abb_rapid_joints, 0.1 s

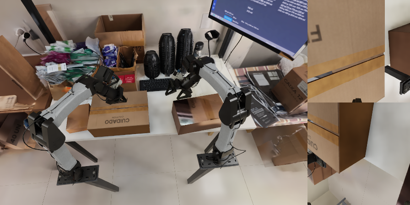R joints 17 105 101 -80 -41 12, 310 -168 216, -12 65 -75, 9 -75 -66, 91. L joints -33 102 96 -60 24 -34, 317 96 205, 9 -55 -83, -10 -84 54, 0. Camera -179 -32 907, 55 -3 -83, -10 -99 -3
T_ROB_R: MoveAbsJ [17.5,105.2,100.7,-79.6,-40.8,12.0], vmax, fine, tool0;
T_ROB_R: g_MoveTo 91.3;
T_ROB_L: MoveAbsJ [-32.5,102.4,96.1,-59.6,24.4,-33.8], vmax, fine, tool0;
T_ROB_L: g_MoveTo 0.0;

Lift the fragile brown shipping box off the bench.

T_ROB_R: MoveAbsJ [20.5,107.2,101.9,-77.2,-41.5,14.1], vmax, fine, tool0;
T_ROB_R: g_MoveTo 92.2;
T_ROB_L: MoveAbsJ [-26.5,99.1,91.2,-62.1,27.0,-27.0], vmax, fine, tool0;
